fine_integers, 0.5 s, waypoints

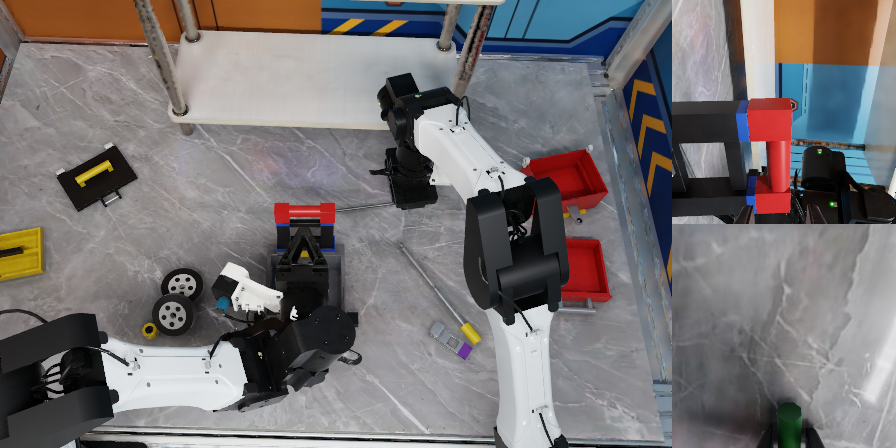R 429 -166 14, 1 -2 -100, -99 -16 0, 18. L 287 -6 149, 99 3 -14, 14 0 99, 28. Camera -43 -40 890, 43 -1 -90, 2 -100 2
42949,-16630,1398,23835,-20258,353,1795,28713,-565,14934,12961,13317,11699,2752

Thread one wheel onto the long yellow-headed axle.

42526,-16661,4825,24261,-19799,372,1735,28710,-566,14940,12959,13316,11698,2806
